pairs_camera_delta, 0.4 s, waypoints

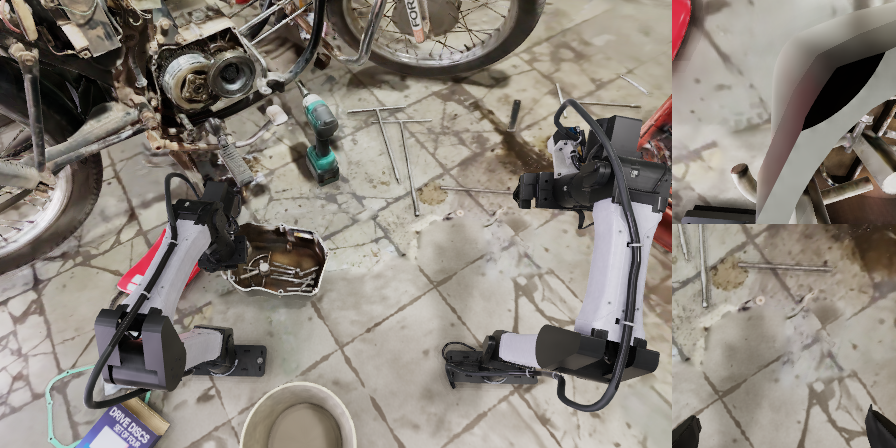R 405 -56 766, 1 0 100, 100 3 -1, 92. L -242 98 903, 2 45 89, 99 -11 4, 5. Camera 960, 0 -49 -87

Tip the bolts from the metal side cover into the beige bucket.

R: position x=+0 y=+0 z=+0 | L: position x=+50 y=+33 z=-9 rotation rx=-3.2 ry=+3.2 rz=+8.4 grip=-5
